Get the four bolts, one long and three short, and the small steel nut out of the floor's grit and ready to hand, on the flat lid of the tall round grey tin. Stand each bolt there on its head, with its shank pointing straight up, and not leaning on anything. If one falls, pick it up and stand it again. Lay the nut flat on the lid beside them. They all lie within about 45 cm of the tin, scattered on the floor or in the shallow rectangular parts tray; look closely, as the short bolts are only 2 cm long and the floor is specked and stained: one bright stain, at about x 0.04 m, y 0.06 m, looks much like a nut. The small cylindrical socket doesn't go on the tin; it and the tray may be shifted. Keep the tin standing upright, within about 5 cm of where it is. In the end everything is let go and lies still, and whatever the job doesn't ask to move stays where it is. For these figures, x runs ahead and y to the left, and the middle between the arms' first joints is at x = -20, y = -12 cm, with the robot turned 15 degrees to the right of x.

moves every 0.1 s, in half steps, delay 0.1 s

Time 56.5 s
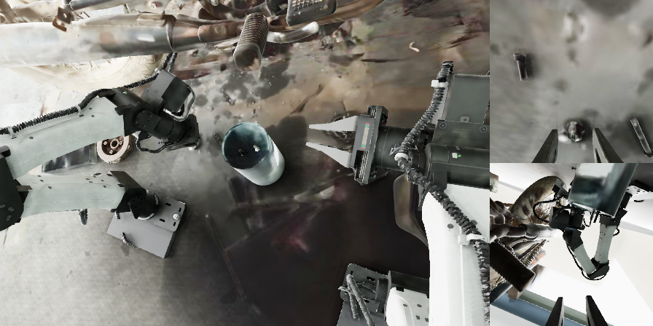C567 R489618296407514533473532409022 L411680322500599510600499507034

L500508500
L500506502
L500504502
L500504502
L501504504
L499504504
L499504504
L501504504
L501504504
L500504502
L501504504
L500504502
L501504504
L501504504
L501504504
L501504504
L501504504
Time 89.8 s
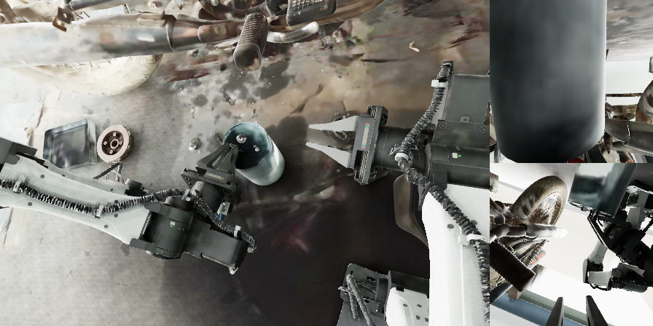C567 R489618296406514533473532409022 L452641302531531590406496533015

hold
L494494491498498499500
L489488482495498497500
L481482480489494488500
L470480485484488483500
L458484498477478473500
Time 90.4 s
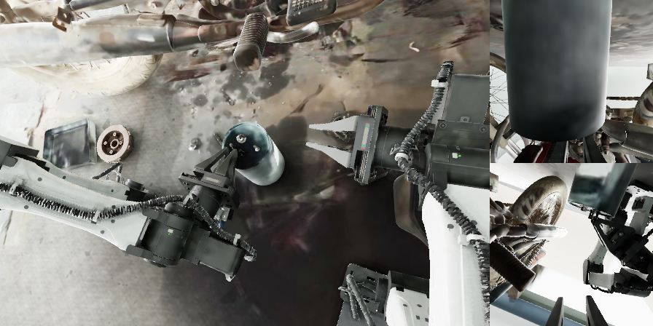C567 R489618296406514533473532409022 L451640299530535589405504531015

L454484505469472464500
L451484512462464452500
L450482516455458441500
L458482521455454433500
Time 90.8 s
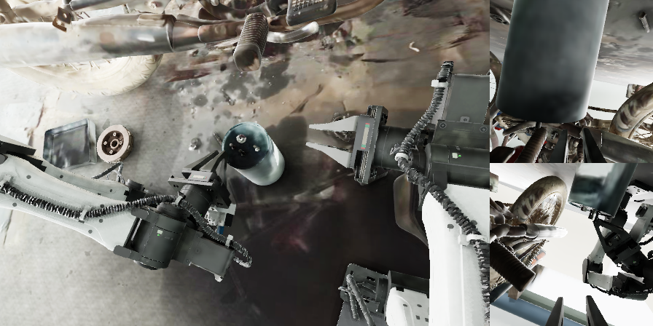C567 R489618296406514533473532409022 L446639298525546585405527514015

L463486525454450431500
L472486527460446427500
L478486528462444427500
L485486532466440426500
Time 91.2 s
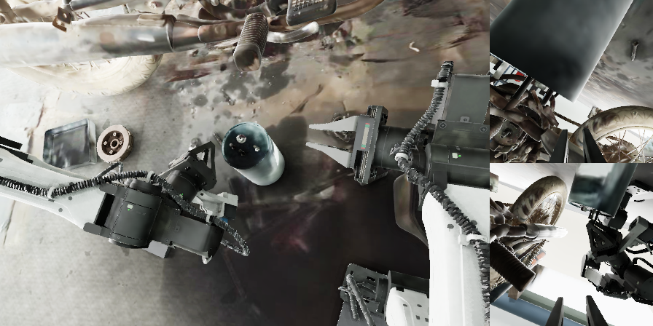C567 R489618296406514533473532409022 L441638302520555581417553485015

L492484535469438423500
L495488538469432423500
L497492540470430425500
L495500540468428427500
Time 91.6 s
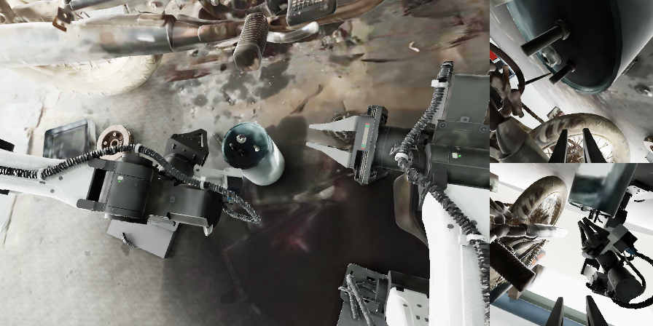C567 R489618296406514533473532409022 L438638309510563577451570449015

L495506540469426429500
L492514537469426429500
L494520534469424431500
L492526529471424431500
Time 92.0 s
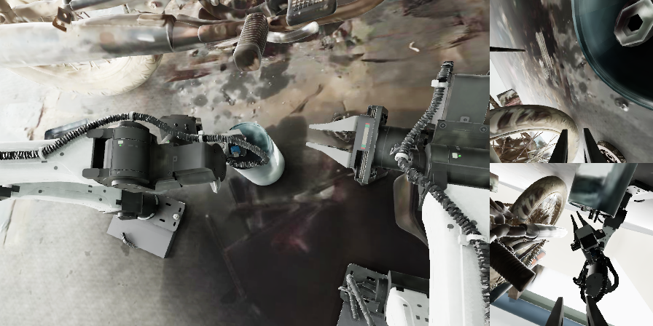C567 R489618296406514533473532409022 L434641317498573568494568427015

L493532524473422432500
L490542519478420433500
L487554513481418437500
L479568507485416440500
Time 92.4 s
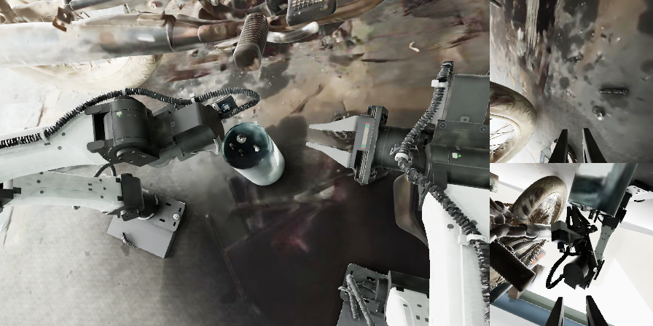C567 R489618296406514533473532409022 L430647321492582556541554427015

L478572501490414441500
L481574496494412442500
L485570496496410441500
L493566498494406442500
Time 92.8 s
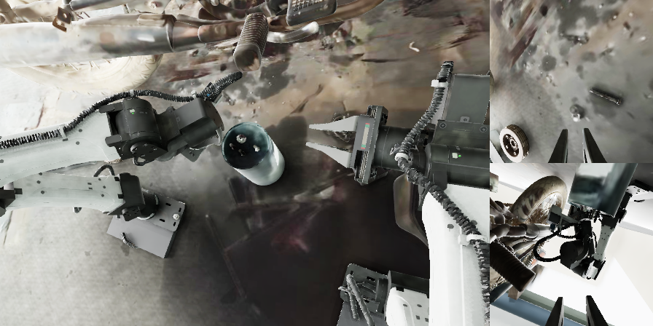C567 R489618296406514533473532409022 L424657321488587548574540446015

L497562497493406444500
L506556499487406448500
L512554497480408453500
L521550501475410455500
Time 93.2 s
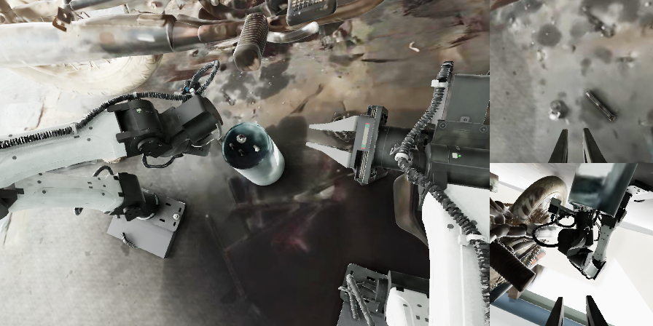C567 R489618296406514533473532409022 L421667320489593536598516490015

L527544502471412456500
L536532506471420458500
L544522510472428460500
L549512515477440462500
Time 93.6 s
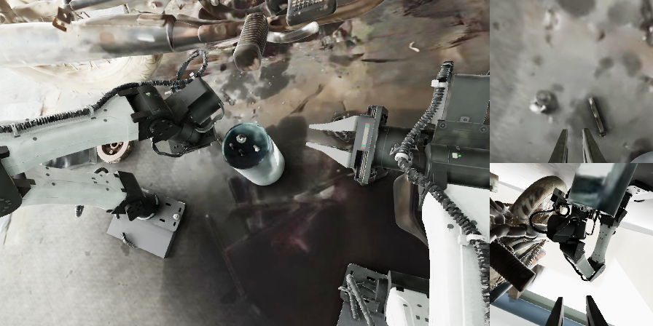C567 R489618296406514533473532409022 L422673320492598518596503527015

L547508517479448466500
L541510515485460473500
L534512512489470478500
L527510510494480485500
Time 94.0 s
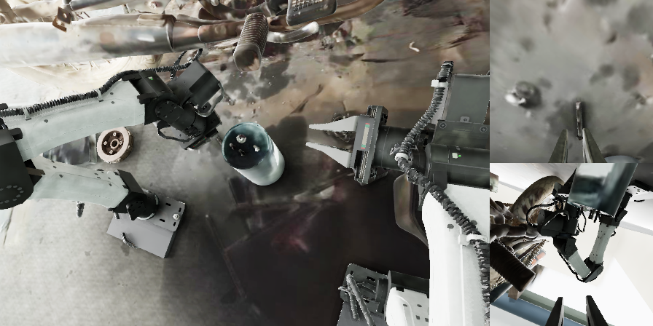C567 R489618296406514533473532409022 L426676321501600506585496552015

L523504511499488488500
L519500512502494491500
L515498513504496493500
L513498511502498493500
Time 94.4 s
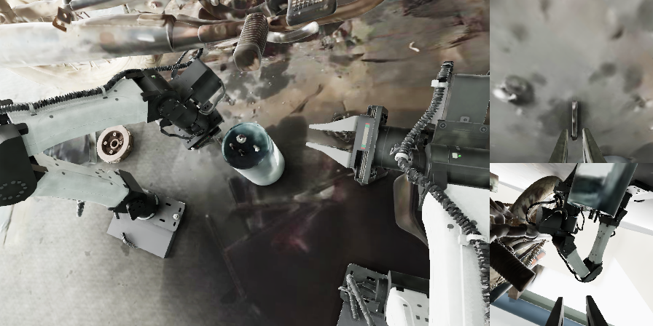C567 R489618296406514533473532409022 L427676321503600504583495555015

L511498512502498493500
L511498512503498495500
L511498512505498495500
L511498512505498495500
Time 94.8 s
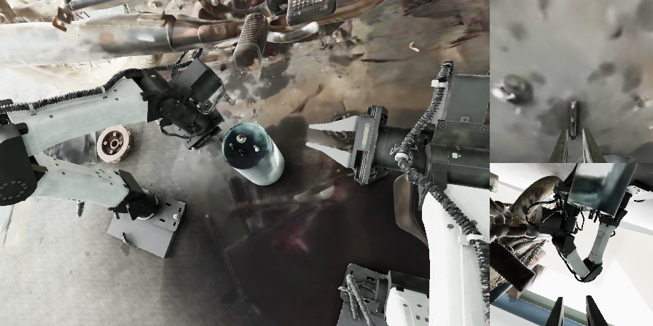C567 R489618296406514533473532409022 L427676321504600504583495556015

L511500512503498495500
L511500512505498495500
L511500510505498495500
L511498510505498495500
L509500510
L509500510
L509500510
L509500510
L508500508
L506500507
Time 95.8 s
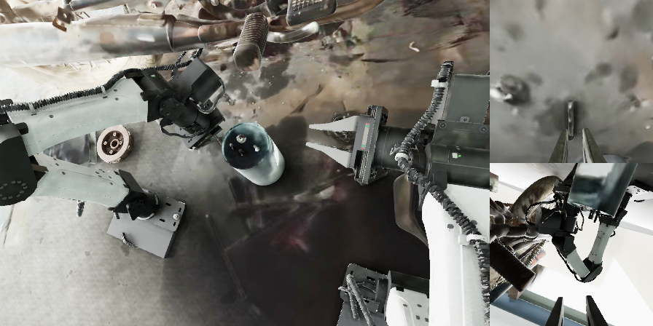C567 R489618296406514533473532409022 L428676321505600505582494556015

L503500505
L503500503
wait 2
L499506502498500500509
L497510503497498503509
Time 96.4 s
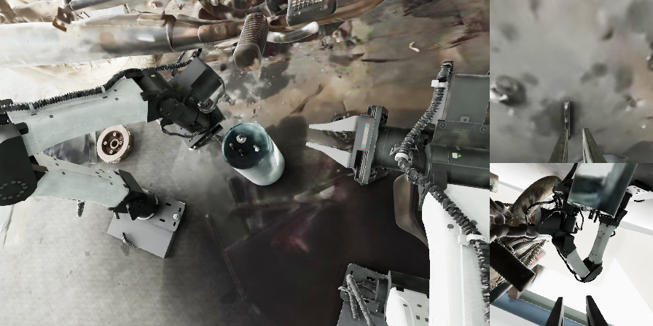C567 R489618296406514533473532409022 L429676322505600505582492556016

L495516503495498505506
L493518504495498505500
L495516505495498505500
L496514507495496505500
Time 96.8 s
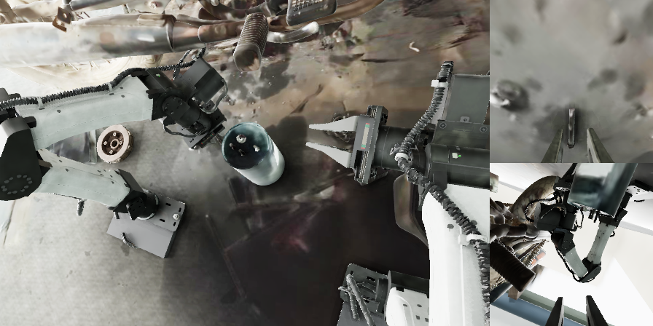C567 R489618296406514533473532409022 L427679322502600503582497558023

L498512507495498505500
L498508507
L497506503
L496506501499500502500
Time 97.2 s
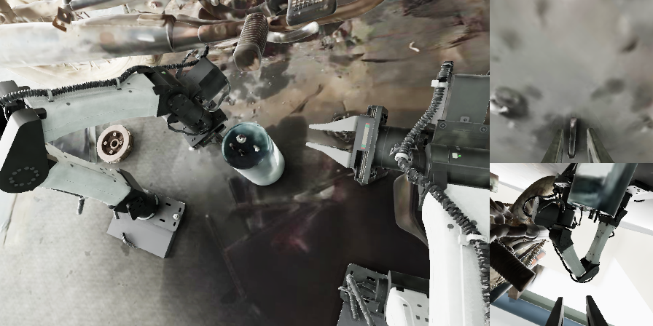C567 R489618296406514533473532409022 L427681322500600500581500559023

L496508501
L496510499497500503500
L496508499
L496506499
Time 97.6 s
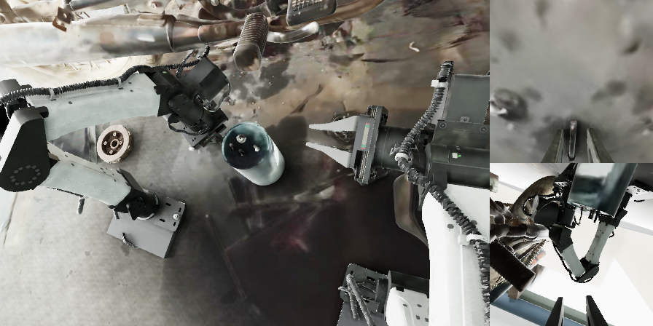C567 R489618296406514533473532409022 L426681322500600500581500559023

L496506499
L496506499
L496506499
L500500500500500500500
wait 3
L500500500500500500477
L500500500500500500477
L500500498500500500491
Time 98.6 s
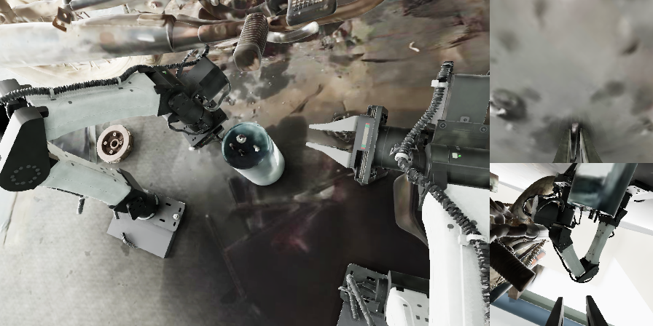C567 R489618296406514533473532409022 L427681322500600500581500559007

hold
hold
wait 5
L500490490506500499497
L500480484513500495497
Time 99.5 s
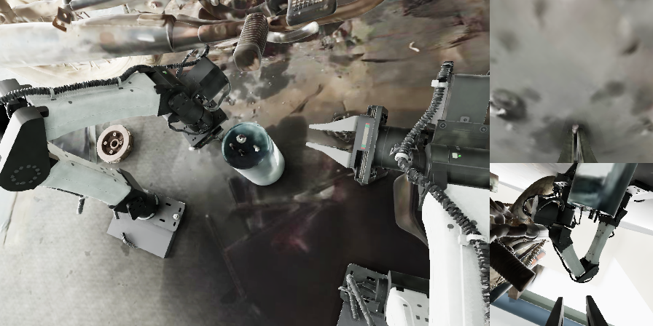C567 R489618296406514533473532409022 L427681322500600500580500559004

L502476481528498487497
L504472485538498480497
L510474500553494471497
L518474516563490464497
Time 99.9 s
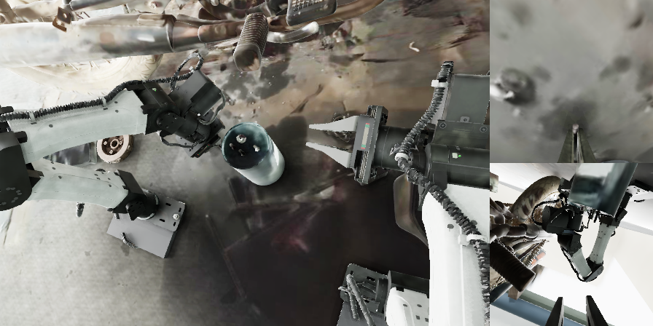C567 R489618296406514533473532409022 L427679318507599510581488558004

L526470531570486456497
L535462543573484452497
L543446560574482447497
L545432567575480445497
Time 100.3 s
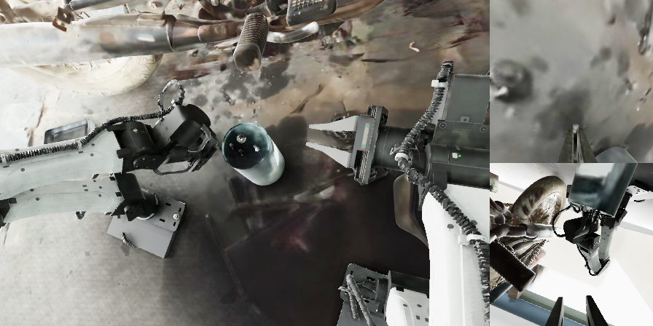C567 R489618296406514533473532409022 L429677318526588540574455550004

L545412578580480446497
L544394582584480447497
L541370587587480452497
L537350586591482458497
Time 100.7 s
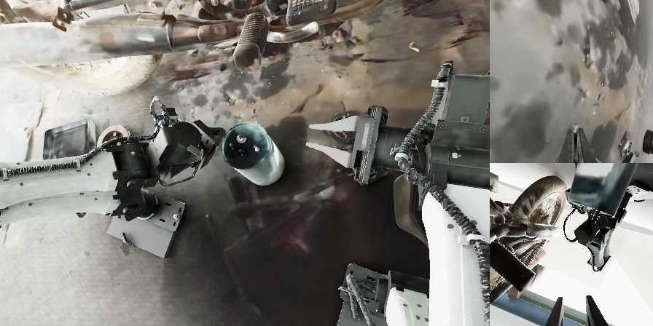C567 R489618296406514533473532409022 L434671326537567564562431537004

L537332567592494465497
L533326543592504472497
L533328510587520477497
L534330486584532482497
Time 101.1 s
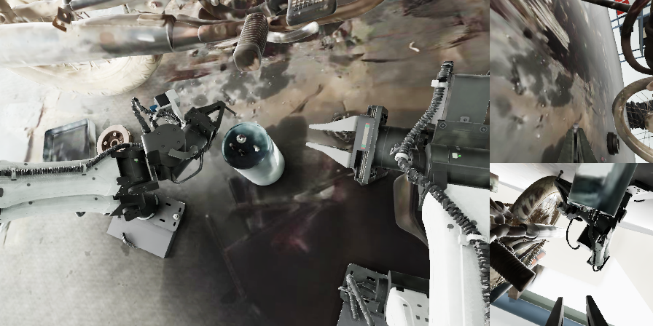C567 R489618296406514533473532409022 L441650334547529583550413502004

L533338465579540487497
L535344450578548491497
L541364439576552500497
L543386432576554508497
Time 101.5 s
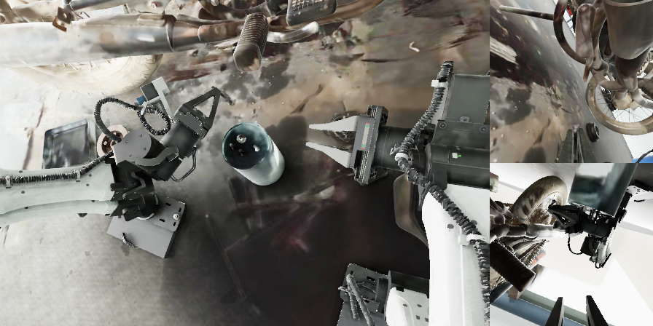C567 R489618296406514533473532409022 L446633331561504579545416469004

L548408433575554519497
L550418434575554523497
L553426438574554523497
L559426438574556523497
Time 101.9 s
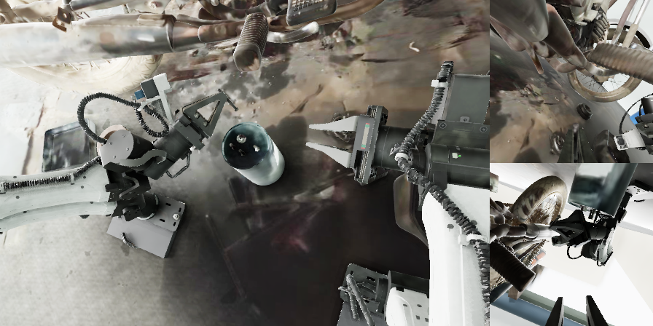C567 R489618296406514533473532409022 L453625323580494560542435436004

L562430442571560522497
L563444444569562522497
L555462446566566519497
L548468443565572513497
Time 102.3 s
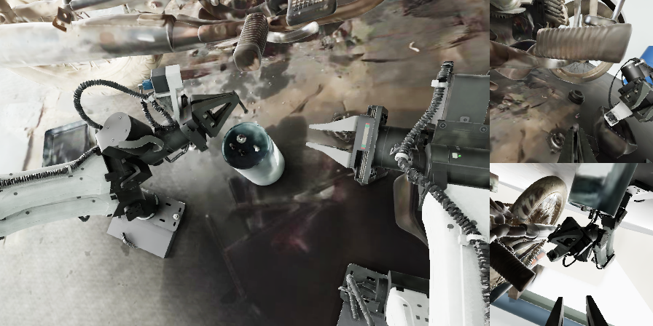C567 R489618296406514533473532409022 L463619317594494535530461413004

L532472445564576503497
L519468444564580493497
L500462442564580483497
L488456443564578474497
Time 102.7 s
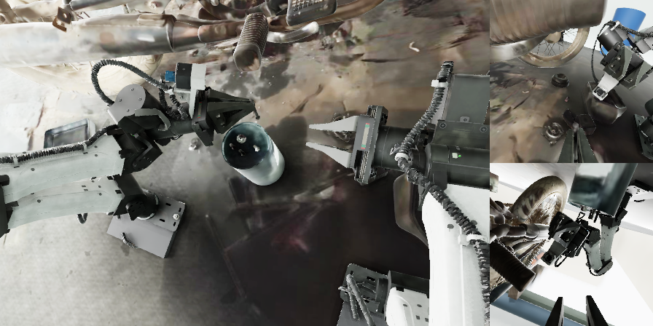C567 R489618296406514533473532409022 L468624313600501502503478402004

L476458444563570470497
L469466450561562471497
L469474456553550473497
L471482466546538477497
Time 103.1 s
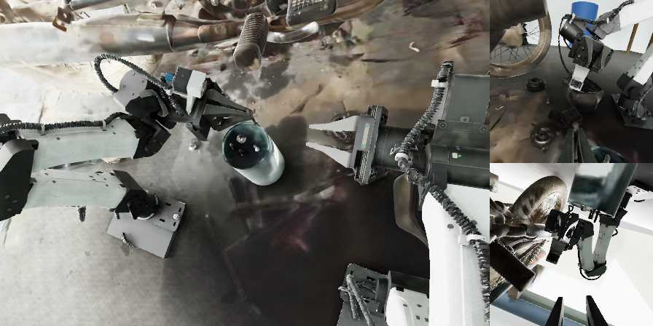C567 R489618296406514533473532409022 L466625308596497473472494404004

L479480474537526481497
L488476482531516482497
L493476489525510486497
L497478495520506487497
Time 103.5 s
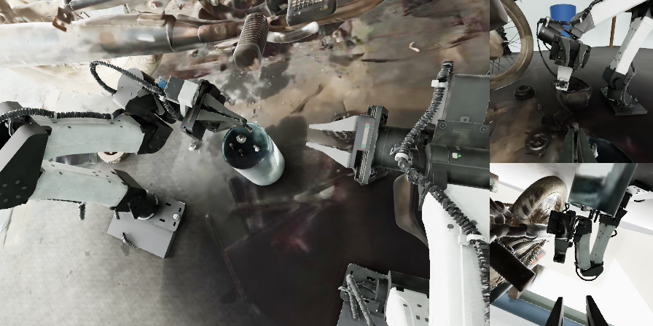C567 R489618296406514533473532409022 L463624304592495461461505408004

L498482499518504489497
L498482500516502490497
L500482502514500490497
L501482504514500490497
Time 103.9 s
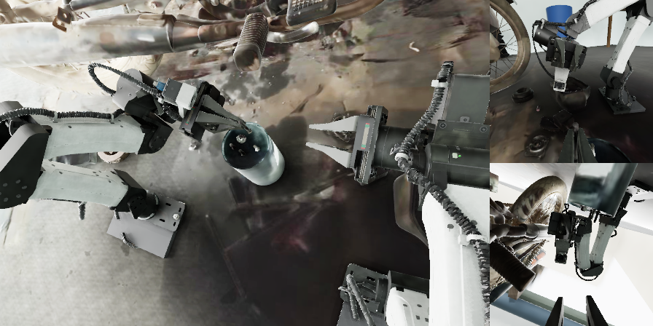C567 R489618296406514533473532409022 L463624303591495459459507409004

L501482504514500490497
L501482504514500490497
L501482504514500490497
L501482504514500490497
L499484502512500491497
L498490500509500494497
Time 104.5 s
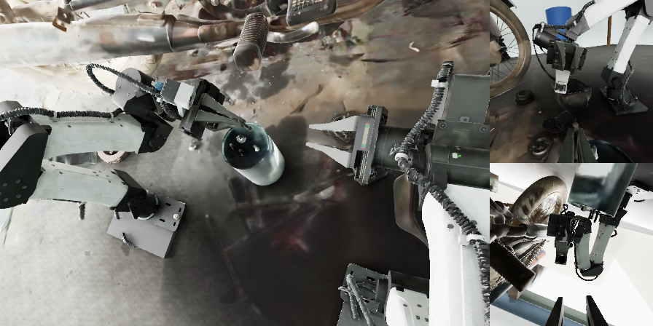C567 R489618296406514533473532409022 L463623304591494459459511409004

L498496500
hold
hold
hold
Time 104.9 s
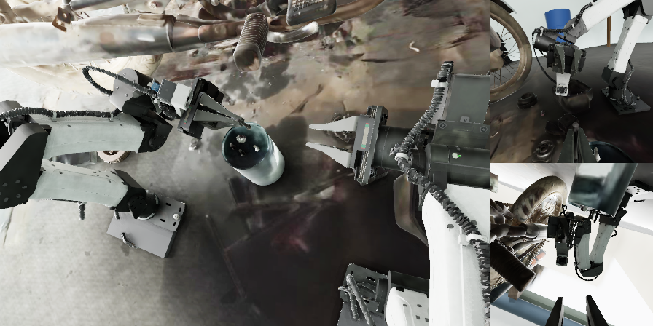C567 R489618296406514533473532409022 L463622304591494458460515410004

hold
L500506498499500502497
L499512496
L499516496
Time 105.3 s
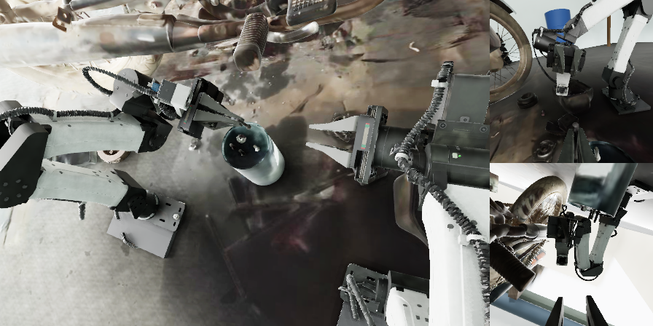C567 R489618296406514533473532409022 L463622304591494458460516410004

L499522494493502506497
L498526492492502508497
L498524490493502506497
L498526490492502508497
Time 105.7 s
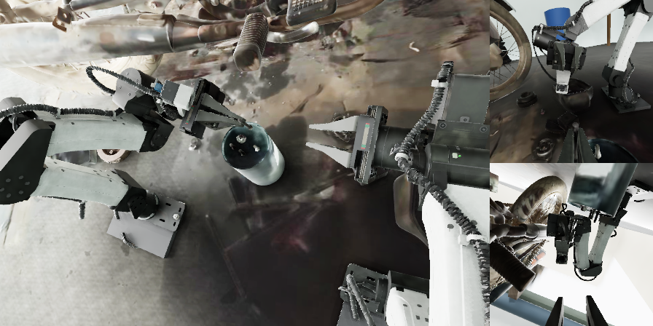C567 R489618296406514533473532409022 L463623304591494458459515410004

L498532492488502509497
L498530490488502509497
L498534490486502512497
L495530489488502509497
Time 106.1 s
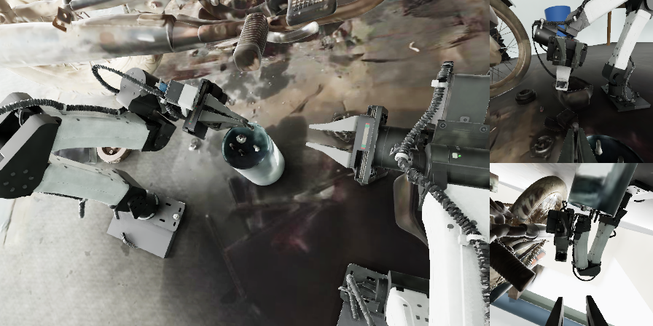C567 R489618296406514533473532409022 L463626305591495458459512410004

L495530489488502509497
L495532489486502512497
L495528489488502509497
L495528489488502509497
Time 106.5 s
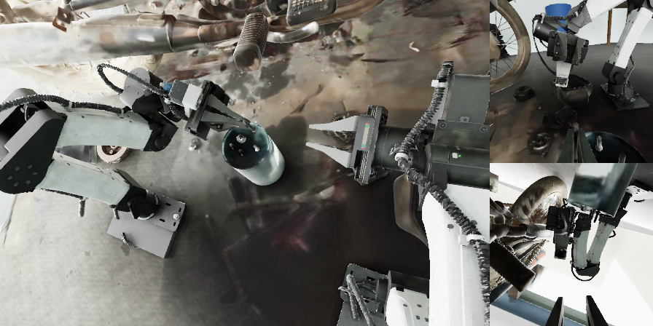C567 R489618296406514533473532409022 L464628305591496458459509409004

L495530489486502512497
L495530487488502511497
L495530487488502511497
L495532487486502512497
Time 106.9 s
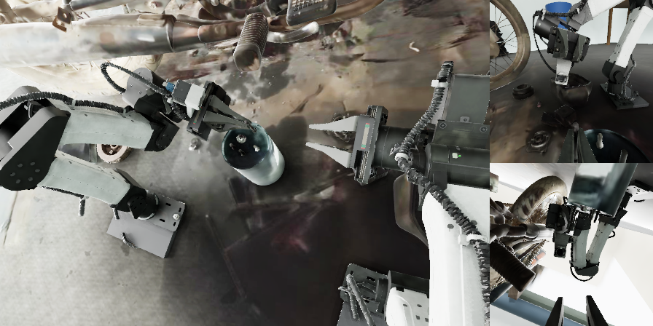C567 R489618296406514533473532409022 L464629305591496458459508409004

L495534489484502512497
L495536489482502512497
L500500500500500500497
hold
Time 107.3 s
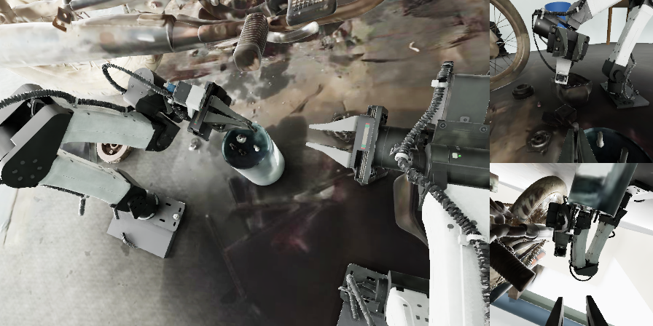C567 R489618296406514533473532409022 L464630305591496458458509409004

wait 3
L500500498
L499498496495498503497
L497498495493498506497
L496498493493498506497
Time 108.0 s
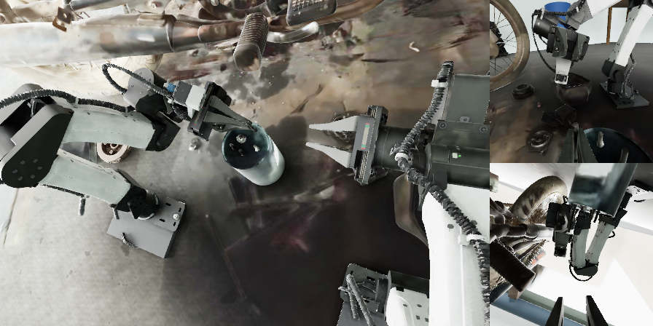C567 R489618296406514533473532409022 L464630305591497458458508409004

L496498491493496506497
L495502489493496506497
L495506487493496506497
L495512489491496506497
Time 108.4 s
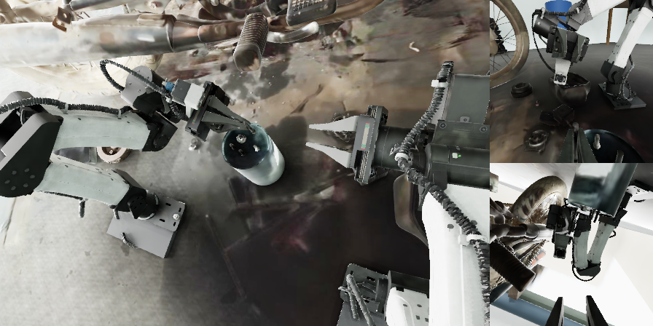C567 R489618296406514533473532409022 L464628305591498458458505409004

L496514491493494506497
L496512491495496503497
L498508490497496503497
L498506490
